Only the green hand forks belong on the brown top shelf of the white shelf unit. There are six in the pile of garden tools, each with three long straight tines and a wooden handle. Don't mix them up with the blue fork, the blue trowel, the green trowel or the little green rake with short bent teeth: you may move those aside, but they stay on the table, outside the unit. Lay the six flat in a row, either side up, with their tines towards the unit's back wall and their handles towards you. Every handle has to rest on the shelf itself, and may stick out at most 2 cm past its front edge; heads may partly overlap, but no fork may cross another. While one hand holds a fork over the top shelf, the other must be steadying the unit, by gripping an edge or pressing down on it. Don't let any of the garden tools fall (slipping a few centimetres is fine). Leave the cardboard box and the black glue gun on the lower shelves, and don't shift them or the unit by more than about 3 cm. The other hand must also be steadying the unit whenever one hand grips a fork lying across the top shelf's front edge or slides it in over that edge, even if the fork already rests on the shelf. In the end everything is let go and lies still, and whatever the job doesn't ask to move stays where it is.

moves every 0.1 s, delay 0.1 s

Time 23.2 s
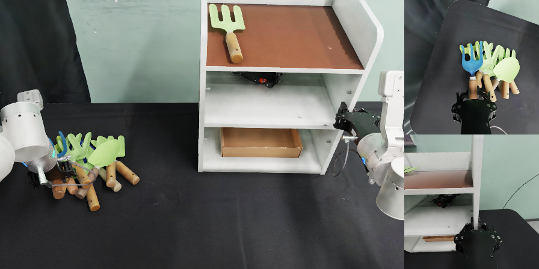C547 R582628393500521598600500500011e622641266 L425667369485593533592500540023e426578273

L500458503
L500451503
L500467504
L500486504
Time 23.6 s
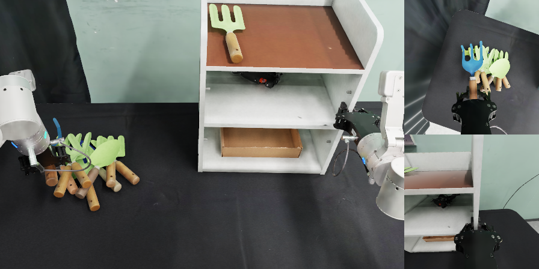C547 R582628393500521598600500500011e622641266 L425653369485593533592500540023e425575271

L500498500
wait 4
L515501499501501500490
L530504498502503501490
L536507497502505501490
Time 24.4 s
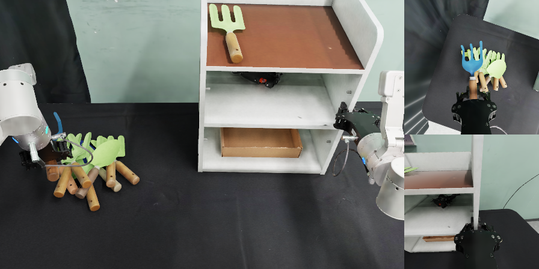C547 R582628393500521598600500500011e622641266 L428652370485592535592500539023e425575270

L535507494502505501490
L535506493502504502490
L535505493502504502490
L536505493503505501490
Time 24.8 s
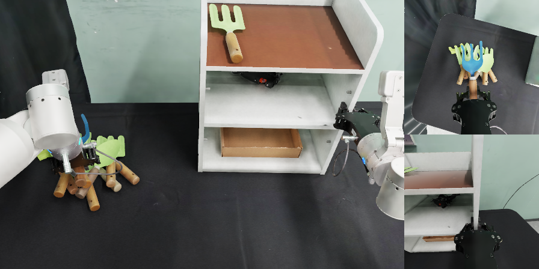C547 R582628393500521598600500500011e622641266 L440653368485591539594501534023e425575270

L537505492503505501490
L534506491502504501490
L535506491502504501490
L536507490502504501490e502510503
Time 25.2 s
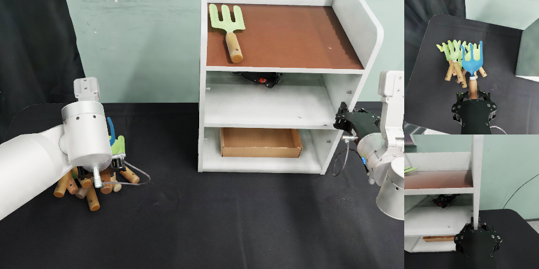C547 R582628393500521598600500500011e622641266 L456655365486589544596501529023e425577270

L536507489502504500490e503511504
L536509488502504500490
L535510487502504500490
L534511486502504500490
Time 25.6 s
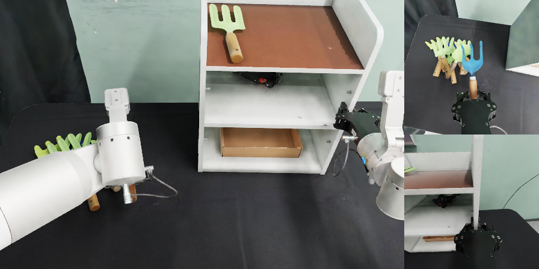C547 R582628393500521598600500500011e622641266 L468656362487587548597501525023e426579272

L531515484501504500490
L531518483501504500490
L529519483501503500490
L524522484
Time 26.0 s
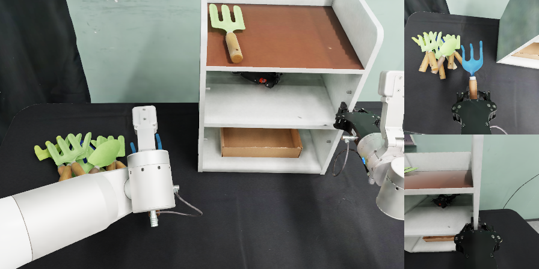C547 R582628393500521598600500500011e622641266 L480661357489585551598501520023e428583275

L517523486
L513522487499502500490
L510517490
L506515494
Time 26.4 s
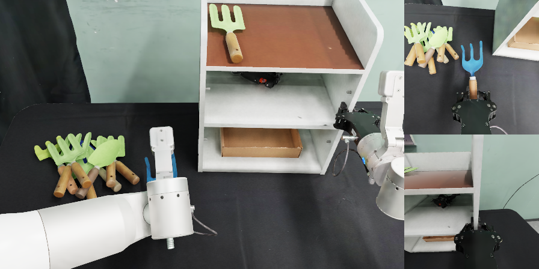C547 R582628393500521598600500500011e622641266 L488669351490585552598500517023e430587278

L502514498
L500513499
L500511499
L500509499
